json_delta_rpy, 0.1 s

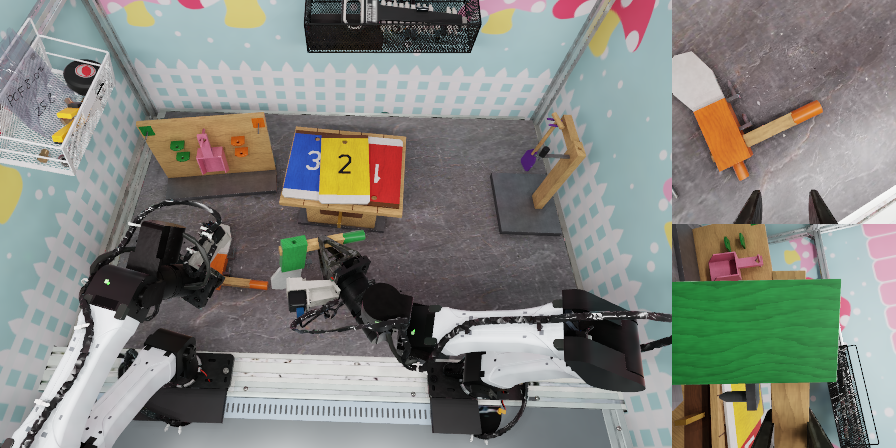R 188 15 255, 83 56 -3, 12 -13 98, 18. L 157 236 153, 42 -28 -87, -50 -87 4, 28. Camera -139 -19 922, 48 2 -87, 4 -100 0

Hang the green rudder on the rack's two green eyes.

{"right": {"grip": 0.00}, "left": {"position": {"x": -3.6, "y": -7.6, "z": 5.0}, "rotation": {"roll": -1.7, "pitch": -1.3, "yaw": -1.5}, "grip": 0.30}}
